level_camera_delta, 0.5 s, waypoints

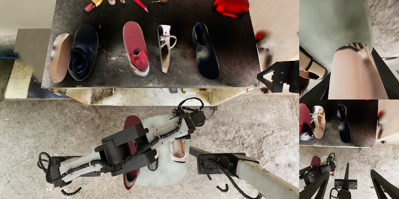R 345 333 145, -4 91 42, 100 2 6, 93. L 146 727 -22, 11 94 -31, 99 -9 7, 64. Camera 638, 1 97 23, 100 -1 0

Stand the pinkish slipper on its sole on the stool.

R500500500 L478519491495500512472
